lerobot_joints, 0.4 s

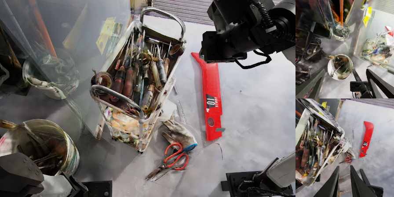R joints 36 101 121 -84 6 30, 320 -87 597, 40 17 -90, 11 -98 -14, 25. L joints 41 91 110 -89 19 36, 277 465 599, 46 -3 -89, 1 -100 4, 94. Camera 0 106 1044, 41 -6 -91, -6 -100 4
{"right_j1.pos": 36.0, "right_j2.pos": 101.1, "right_j3.pos": 120.9, "right_j4.pos": -84.4, "right_j5.pos": 5.6, "right_j6.pos": 30.4, "right_grip.pos": 27, "left_j1.pos": 40.8, "left_j2.pos": 91.1, "left_j3.pos": 110.2, "left_j4.pos": -88.7, "left_j5.pos": 18.9, "left_j6.pos": 35.9, "left_grip.pos": 100}

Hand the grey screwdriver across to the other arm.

{"right_j1.pos": 47.2, "right_j2.pos": 113.7, "right_j3.pos": 131.3, "right_j4.pos": -81.6, "right_j5.pos": 12.5, "right_j6.pos": 44.8, "right_grip.pos": 27, "left_j1.pos": 40.8, "left_j2.pos": 91.1, "left_j3.pos": 110.2, "left_j4.pos": -88.7, "left_j5.pos": 18.9, "left_j6.pos": 35.9, "left_grip.pos": 100}
